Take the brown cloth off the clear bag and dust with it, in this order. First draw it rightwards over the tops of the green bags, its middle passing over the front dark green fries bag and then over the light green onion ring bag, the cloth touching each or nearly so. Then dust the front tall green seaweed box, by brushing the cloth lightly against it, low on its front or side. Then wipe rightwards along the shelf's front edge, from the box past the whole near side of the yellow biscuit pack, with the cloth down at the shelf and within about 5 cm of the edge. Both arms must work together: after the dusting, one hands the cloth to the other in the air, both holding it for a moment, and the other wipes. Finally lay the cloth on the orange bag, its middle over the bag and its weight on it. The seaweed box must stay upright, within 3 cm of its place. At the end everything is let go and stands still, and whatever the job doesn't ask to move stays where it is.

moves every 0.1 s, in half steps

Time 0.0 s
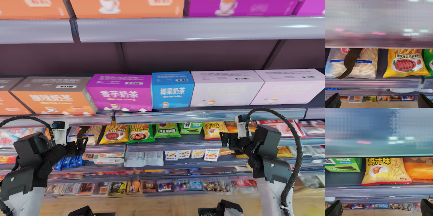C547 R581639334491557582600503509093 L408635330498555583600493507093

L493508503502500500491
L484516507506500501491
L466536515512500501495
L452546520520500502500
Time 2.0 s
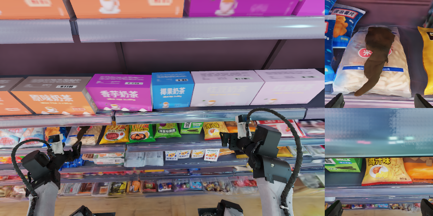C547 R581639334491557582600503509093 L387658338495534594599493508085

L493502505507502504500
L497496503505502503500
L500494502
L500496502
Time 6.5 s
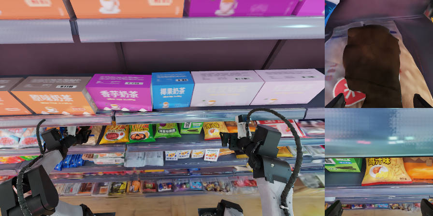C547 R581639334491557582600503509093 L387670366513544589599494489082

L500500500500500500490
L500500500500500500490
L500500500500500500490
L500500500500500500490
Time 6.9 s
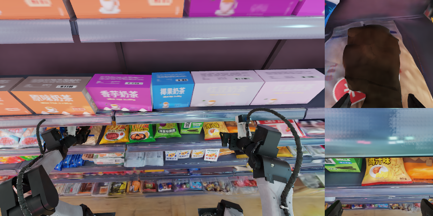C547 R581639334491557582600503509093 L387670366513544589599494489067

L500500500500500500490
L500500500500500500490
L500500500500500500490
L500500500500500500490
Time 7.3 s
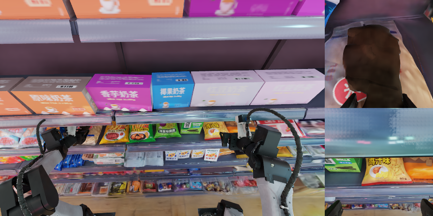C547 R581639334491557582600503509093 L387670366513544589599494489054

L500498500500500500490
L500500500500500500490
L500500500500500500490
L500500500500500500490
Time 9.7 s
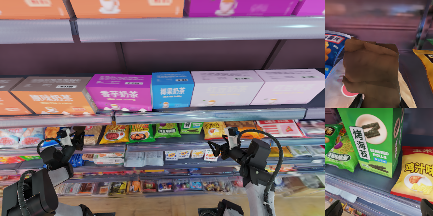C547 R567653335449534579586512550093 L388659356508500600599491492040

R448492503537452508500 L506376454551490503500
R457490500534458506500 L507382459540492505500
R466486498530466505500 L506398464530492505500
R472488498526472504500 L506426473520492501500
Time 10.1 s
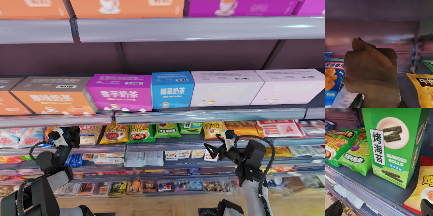C547 R562655336436524573576510564093 L390645352507483598600495492039

R476486497522476503500 L502454480511494496500
R476492497518478504500 L500468484507494495500
R478496497515480506500 L499474485505494495500
R479502495513480505500 L499474487505494497500
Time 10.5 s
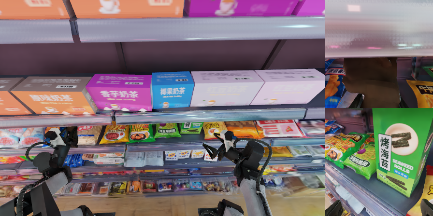C547 R560655337430517569571505571093 L390639350505479598600495494039

R477500495511480505500 L501472488505496497500
R477498495511480505500 L503474488
R479498493511482505500 L502478490
R481500494509484504500 L500480492
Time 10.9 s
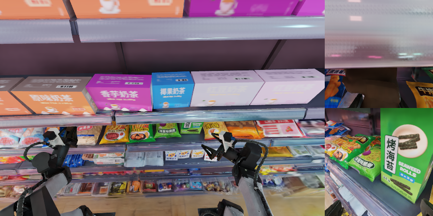C547 R558656337425512564565503576093 L390638349504479598600494495039

R483498494507486504500 L499482494
R487496495505490503500 L499482494
R489496493503492503500 L499480494506498499500
R491498494502494502500 L499478494506498501500
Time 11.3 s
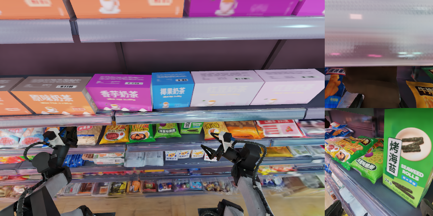C547 R557656337423510563563501577093 L390638349503479598600493495039

R491500494500494502500 L501480494506498501500
R491502494500494502500 L501484494
R493504494 L500494498
R497502497
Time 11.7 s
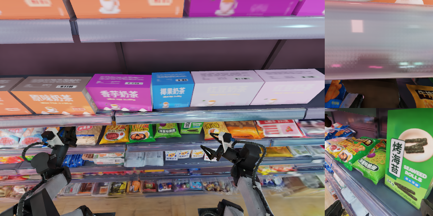C547 R556656336422509561562502579093 L390635349502477597600494496038

hold
hold
hold
hold
L517502498
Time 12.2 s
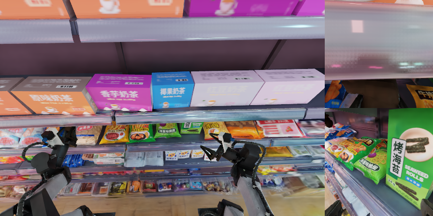C547 R556656336421509561561502579093 L390635349502477597600494496038

L531504497498502500500
L559508493
L574518490494504499500
L578530491490502500500
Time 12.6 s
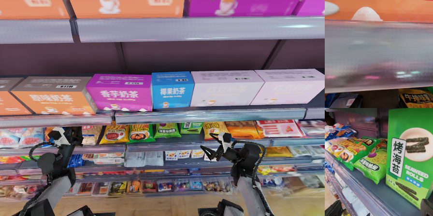C547 R556656336421509561561502579093 L402632348508474596599495491038

L573536494488500499505
L571542496486498499500
L571544496484496498500
L546544498485494501500
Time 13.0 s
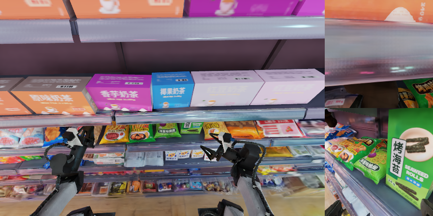C547 R556656336421509561561502579093 L417633347513475596599495485037

L543546500485492501500
L549552503485492503500
L567554503485496503500
L547544500487496503500
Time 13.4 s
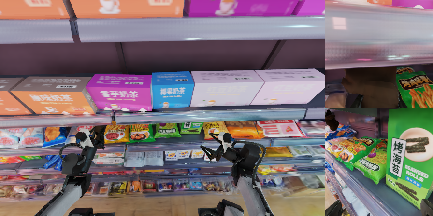C547 R556656336421509561561502579093 L427636347515478596598494484037

L540544503489492504500
L548548505489492504500
L566554507489494504500
L546544504491494504500
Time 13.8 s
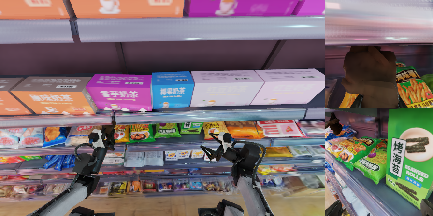C547 R556656336421509561561502579093 L441641348517483597598493481037

L537538506495492505500
L543534508499492504500
L559540511499496504500
L567540513
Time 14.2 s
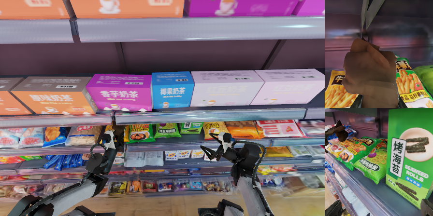C547 R556656336421509561561502579093 L451649349518488598598494481037

L560526518505494503500
L551510518508494500500
R508500502498502500500 L555502519511496498500
R516500502498504500500 L562502518511496498500
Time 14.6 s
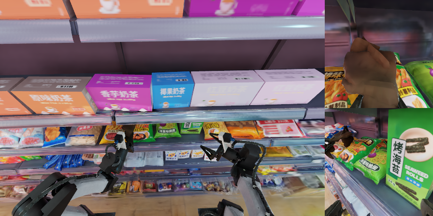C547 R556656336421509561561502579093 L462654352518487597598495481037

R518500502 L556504515508498500500
R533504501498508498500 L561502512
R543504500497512497500 L561500510504498501500
R542502497498510498500 L557502511
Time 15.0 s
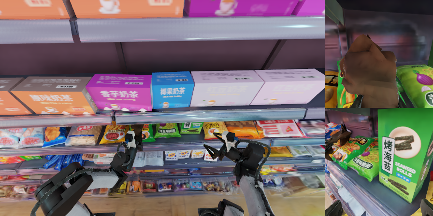C547 R561656337425511565566503575093 L474653354519484597598494480037

R544502496497510497500 L562510514501500504500
R548504497497510497500 L566516517501500504500
R544504496497508497500 L560516516
R544506496497508497500 L566518517503502505500
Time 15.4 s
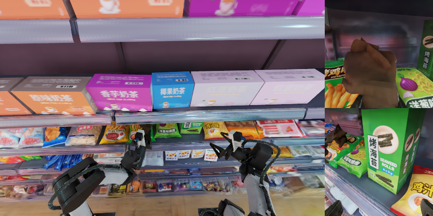C547 R569655338430513571571502570093 L484654356521483596597493478037

R546508494496510499500 L567518519505502505500
R542506495498508500500 L561516520505502505500
R542506495498508500500 L566518515505502507500
R542504495498508498500 L571516512503502507500
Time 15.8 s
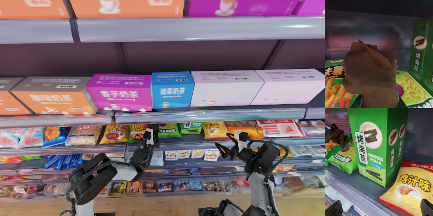C547 R578656339436515576577503564093 L496654359521479595597493477037

R536502494498508498500 L565516511503500507500
R526502494 L568520497498500508500
R518504494498502500500 L571524485494498509500
R513504495 L558524487493498511500
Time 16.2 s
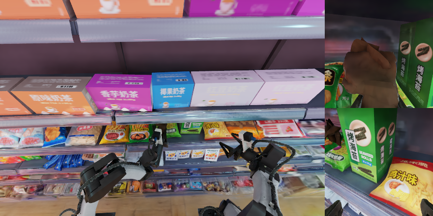C547 R583656339440517578580502561093 L508652358522476595597491475037

R506502493 L552528469489498514500
R502500492 L541532454486498517500
R499500494 L538530449484496517500
R499498494 L545520438486498515500
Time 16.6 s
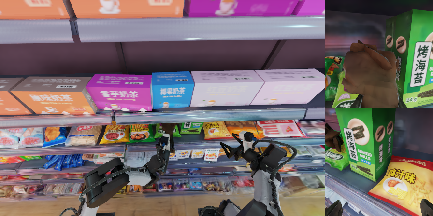C547 R584656339440518578580502560093 L515654351523481595597492475037

R499498494 L543510438487496513500
R499498496 L535500446489494512500
R497498495 L546504461492494508500
R497498497 L557514474494492509500
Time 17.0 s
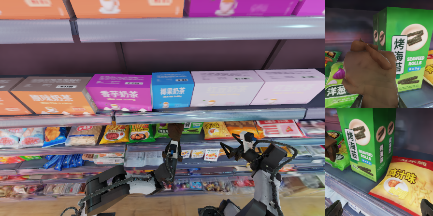C547 R584656338440517578579502561093 L525654340523486596597492476037

L552522487494494509500
L557558503493494515500
L560582516494496519500
L560586532494496517500
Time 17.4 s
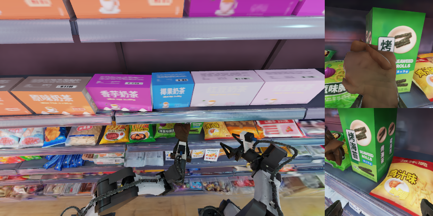C547 R583656338439517578579502561093 L533655340520486597597490478037

L553580537496498518500
L535560528496500516500
L532546524497500514500
L534540520497502514500
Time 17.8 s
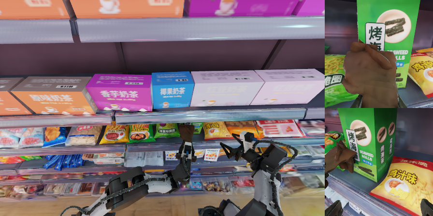C547 R583656338439517578579502561093 L541661343520486597597491479037

L534540520497502514500
L533546516496502518500
L528546513496502518500
L528542511496502518500
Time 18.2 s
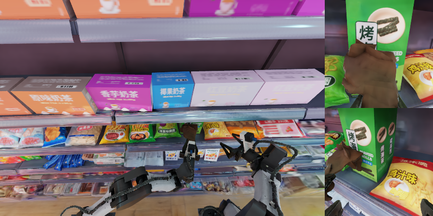C547 R583656338439517578579502561093 L545662345520486597597490479036

L524540510496502518500
L523540509496502518500
L521542509496500518500
L523542509496500516505
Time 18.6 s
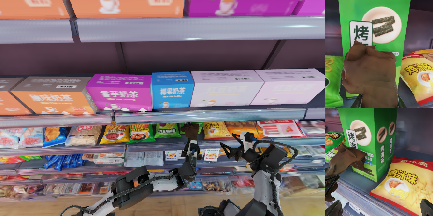C547 R583656338439517578579502561093 L548662346519486597597490479036

L517542508496500516500
L511542507496502518500
L507540504496502518500
L507540504496502518500
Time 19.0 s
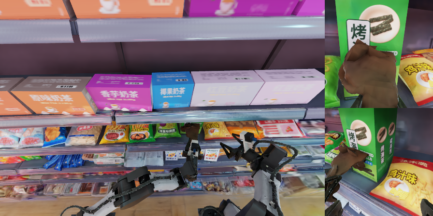C547 R583656338439517578579502561093 L549662346519486597597490479036

L507540504496502516500
L507538504496502516500
L507536504497502514500
L505526503497502512500
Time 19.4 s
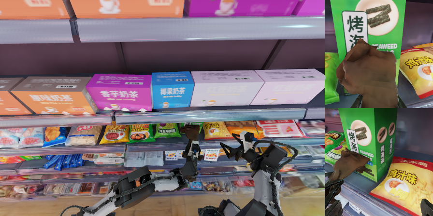C547 R583656338439517578579502561093 L549666346520489597598495479036

L503512503499502506500
hold
hold
hold
